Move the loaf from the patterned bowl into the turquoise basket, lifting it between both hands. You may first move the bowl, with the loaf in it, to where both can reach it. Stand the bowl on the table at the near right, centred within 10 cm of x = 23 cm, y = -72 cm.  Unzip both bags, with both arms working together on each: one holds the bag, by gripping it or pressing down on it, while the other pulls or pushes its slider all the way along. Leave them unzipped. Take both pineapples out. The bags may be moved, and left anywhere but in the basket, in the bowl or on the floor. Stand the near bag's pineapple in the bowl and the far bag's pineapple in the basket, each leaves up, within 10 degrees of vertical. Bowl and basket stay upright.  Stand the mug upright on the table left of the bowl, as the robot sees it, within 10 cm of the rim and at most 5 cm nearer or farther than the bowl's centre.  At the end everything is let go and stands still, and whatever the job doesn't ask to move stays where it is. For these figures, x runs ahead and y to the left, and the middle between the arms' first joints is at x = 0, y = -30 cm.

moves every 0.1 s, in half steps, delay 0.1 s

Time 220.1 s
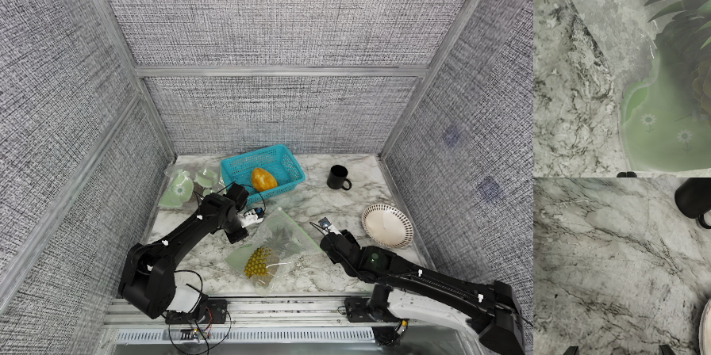C551 R557691339498562578578452540050 L474699343519598508548498412000

R457480439556478472511
R455484439556478477507
R458490446553480484510
R459494454550480491507
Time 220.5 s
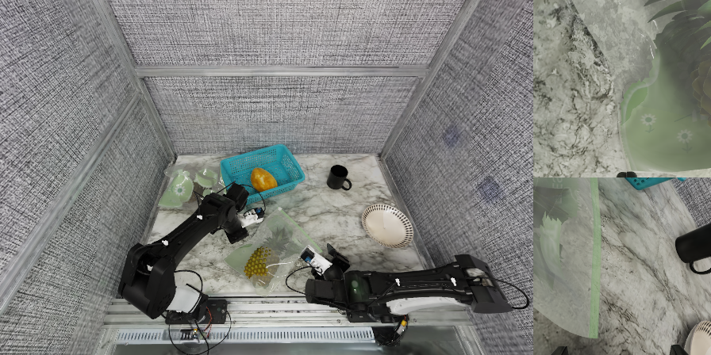C551 R546694326491546588553428543063 L474699343519598508548498412000

R469502471544484500500
R474512484538484504500
R481524498530486507500
R479532502526486509500
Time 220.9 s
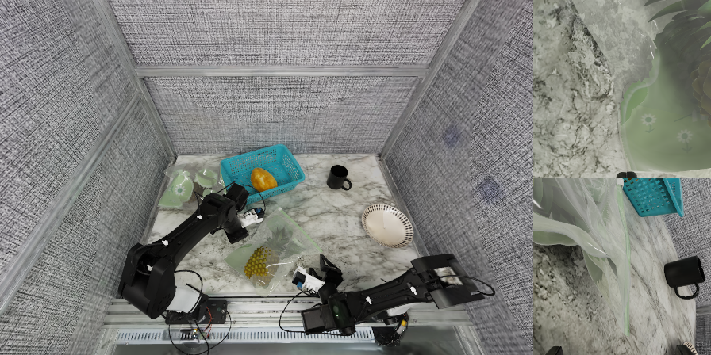C551 R542701321485534593541417537066 L474699343519598508548498412000

R477512503520490513500
R476492500514494517500
R478474501511496520500
R487472501512498518500
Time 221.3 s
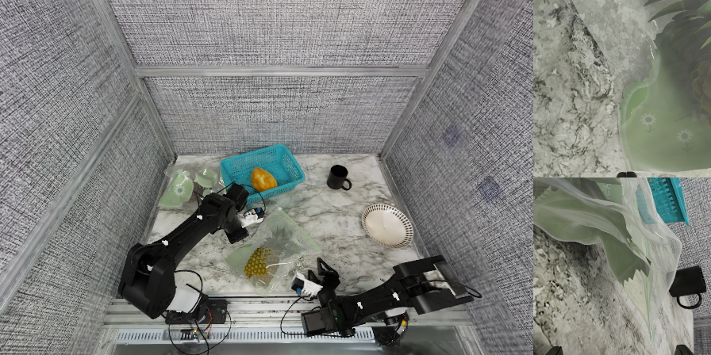C551 R541706321481531593539415536066 L474699343519598508548498412000

R492474503511500516500
R495474502511500514500
R497474503510500513500
R497474503510500511500
R498474504510500511500
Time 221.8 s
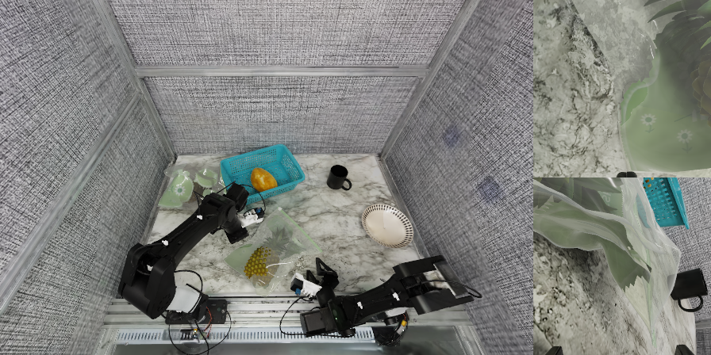C551 R540706321481530593539415536066 L474699343519598508548498412000

R498474504510500513500
R498476504510500513500
R498474504510502513500
R498474504510502513500
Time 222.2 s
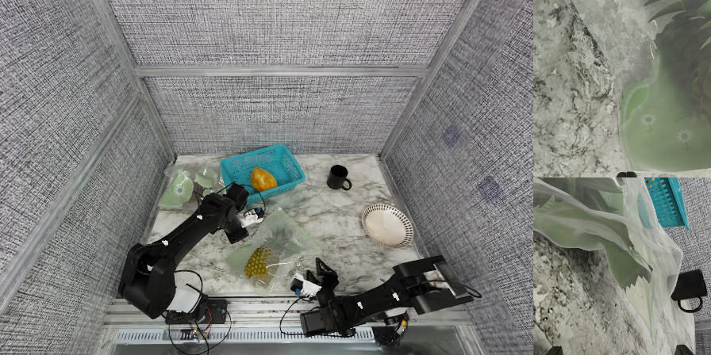C551 R540706321481530593538415536066 L474699343519598508548498412000

R497474503510502513500
R493474521509502515507 L506522492
R490476537509502515507 L514542484
R488478552509500515506 L516554483
R477476553508500517500 L517550497506498496500
